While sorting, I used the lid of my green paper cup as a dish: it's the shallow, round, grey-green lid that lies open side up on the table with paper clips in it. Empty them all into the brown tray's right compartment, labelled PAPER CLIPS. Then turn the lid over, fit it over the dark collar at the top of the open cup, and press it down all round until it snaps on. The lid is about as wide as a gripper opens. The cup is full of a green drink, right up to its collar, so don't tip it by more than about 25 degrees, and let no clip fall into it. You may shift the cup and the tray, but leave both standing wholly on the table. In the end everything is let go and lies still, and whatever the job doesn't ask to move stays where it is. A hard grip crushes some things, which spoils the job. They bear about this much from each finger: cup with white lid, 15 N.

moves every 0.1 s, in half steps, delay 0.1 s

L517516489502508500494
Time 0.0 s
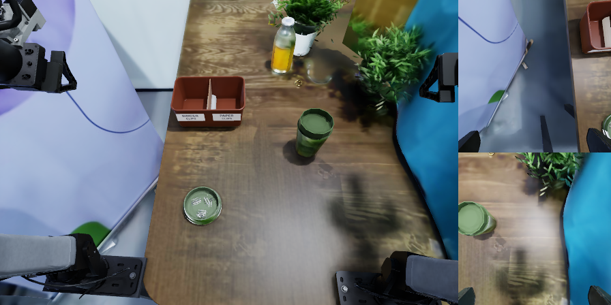C558 R587585331500587549600502496092 L411587344500588548600504492092

L533530477502514500494
L547540464504522499490
L554534459510526498493
L558534459510528498490
L561538460510530497493
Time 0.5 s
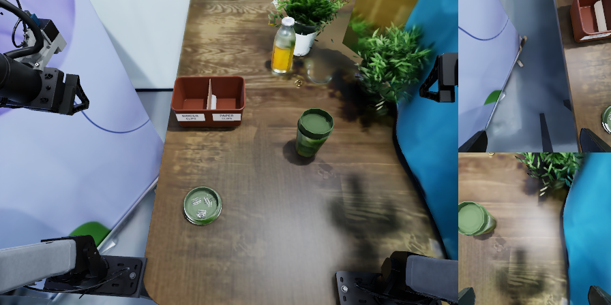C558 R587585331500587549600502496092 L417596338504588547598504483078

L561540462508530497490
L561542460507530495493
L559540461507530495490
L559542461507528495493
L559542461507530495490
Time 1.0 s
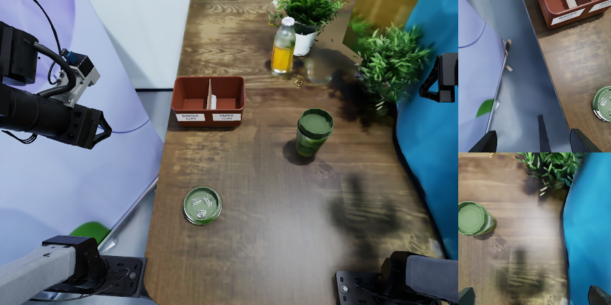C558 R587585331500587549600502496092 L429606331515587548594504465062

L559542461505528495493
L559542461505526495490
L557544461505524495493
L553546462505522495490
L549546464505520495493
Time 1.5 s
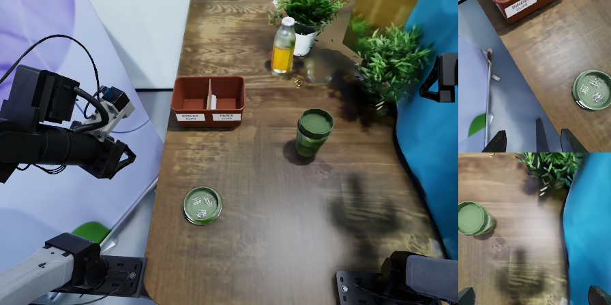C558 R587585331500587549600502496092 L441616322527585546584503446046

L547548466503518495490
L545548467503518495493
L544550469504516497491
L542550471504516497494
L526534482504508497500
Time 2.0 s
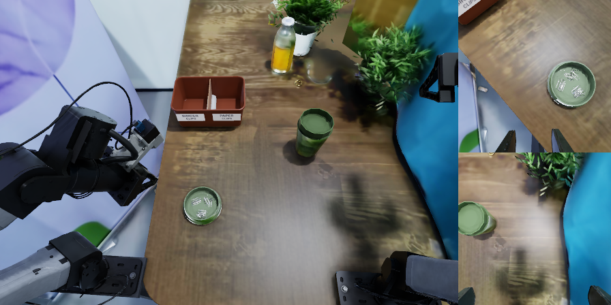C558 R587585331500587549600502496092 L452627315537583541573501432031

L519534489502504498500
L518532497504502497500
L519536495504504499500
L514528496
L508524499
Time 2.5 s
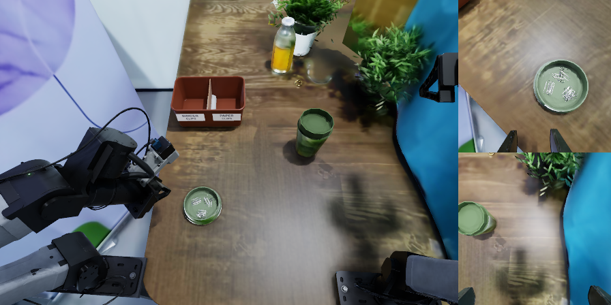C558 R587585331500587549600502496092 L457635312541582539569501427030

L503522506
L503522506
L503520506
L503518506
L503518506
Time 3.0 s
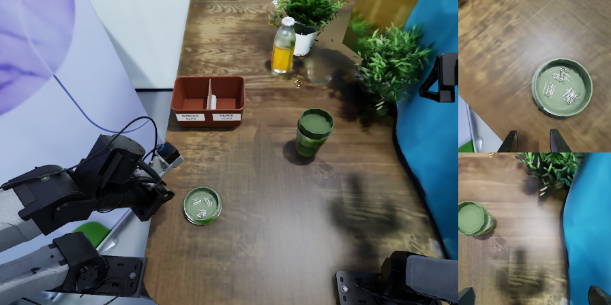C558 R587585331500587549600502496092 L459639313540582540569501427030

L503518504
L500512502
L500506502
hold
hold
